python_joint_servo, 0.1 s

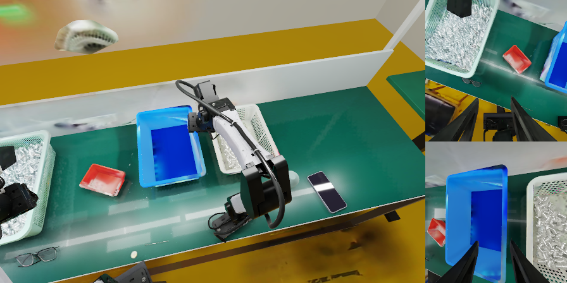R joints -9 75 65 -49 -10 18, 326 -249 191, 52 10 -85, -31 -90 -30, 49. L joints 12 78 98 -85 6 11, 272 272 310, 44 -1 -90, 0 -100 1, 50. Camera -115 -46 851, 45 -28 -85, -53 -85 0
right.servo_j([-0.157, 1.313, 1.128, -0.863, -0.173, 0.307])
right.gripper.move(0.049)
left.servo_j([0.214, 1.353, 1.713, -1.491, 0.113, 0.188])
left.gripper.move(0.050)

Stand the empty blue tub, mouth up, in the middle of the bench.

finish()
